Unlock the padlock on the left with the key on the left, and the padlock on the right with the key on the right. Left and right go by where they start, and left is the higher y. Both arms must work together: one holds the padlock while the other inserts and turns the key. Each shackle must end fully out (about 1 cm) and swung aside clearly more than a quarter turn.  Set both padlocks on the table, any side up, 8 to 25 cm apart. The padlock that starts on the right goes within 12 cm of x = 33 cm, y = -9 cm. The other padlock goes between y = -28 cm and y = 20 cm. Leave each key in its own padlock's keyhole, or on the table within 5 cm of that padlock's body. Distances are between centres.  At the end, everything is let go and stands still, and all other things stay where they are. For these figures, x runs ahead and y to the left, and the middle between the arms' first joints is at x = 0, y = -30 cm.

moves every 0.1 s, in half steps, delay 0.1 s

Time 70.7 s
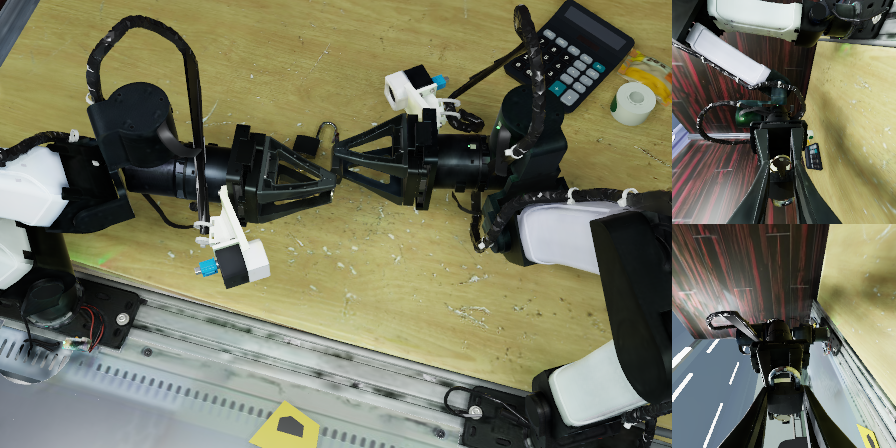C564 R499664349400501504500600497032 L499664341599505489495600500020

R503502505 L501494519503492498490
R502502503 L500494517503494498490
L499494516503494498490
L500494514503494498490
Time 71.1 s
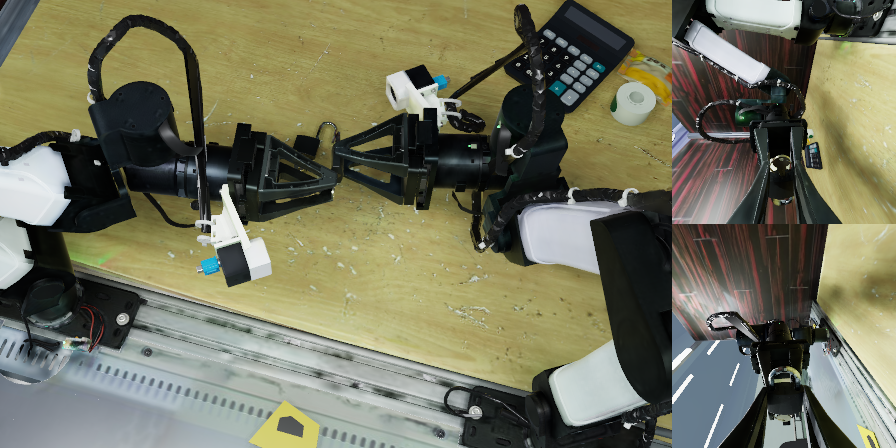C564 R500665350400501504501600497032 L499664341599505490495600500020

L500494514503494498490
L500494514503494498490
L500494514503494498490
L500494514503494498490
L500494514503494498490
L499494513503494498490
L499494513503494498490
